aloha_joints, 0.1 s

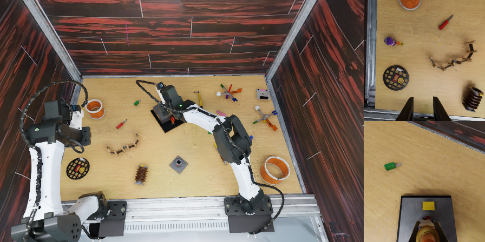R joints 39 126 97 -13 6 5, 477 52 105, 63 37 -68, 52 -86 1, 16. L joints 11 65 71 -75 2 6, 232 343 229, 37 4 -93, 8 -100 -1, 26. Camera -108 -8 936, 50 -3 -86, -3 -100 1
[0.186, 1.130, 1.247, -1.306, 0.038, 0.098, 0.28, 0.679, 2.201, 1.695, -0.236, 0.104, 0.082, 0.17]

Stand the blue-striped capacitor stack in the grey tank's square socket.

[0.186, 1.130, 1.247, -1.306, 0.038, 0.098, 0.29, 0.672, 2.197, 1.677, -0.227, 0.101, 0.088, 0.00]
